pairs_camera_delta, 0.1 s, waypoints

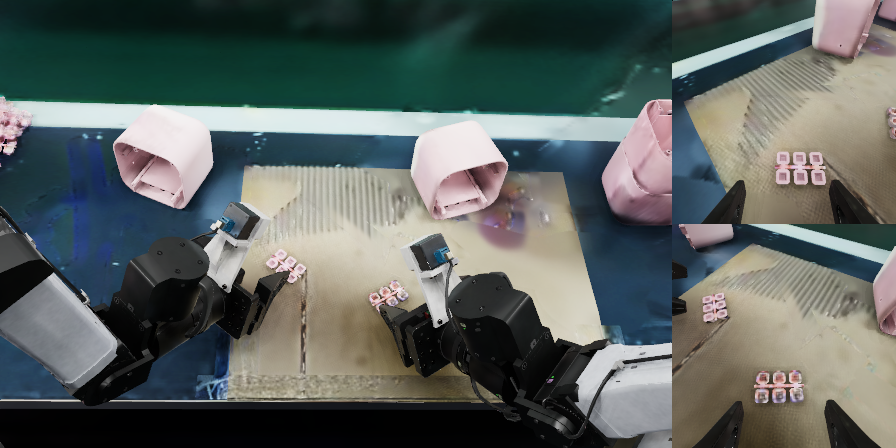R 86 90 770, -48 -29 83, 84 -42 34, 62. L -90 49 788, 53 -32 78, 78 54 -30, 62. Camera 733, 5 -53 -84

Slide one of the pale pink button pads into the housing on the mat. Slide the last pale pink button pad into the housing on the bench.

R: position x=+0 y=+1 z=+0 rotation rx=+0.1 ry=+0.0 rz=+0.3 grip=+1 | L: position x=+1 y=+6 z=+0 rotation rx=-0.3 ry=-0.1 rz=+1.0 grip=+1
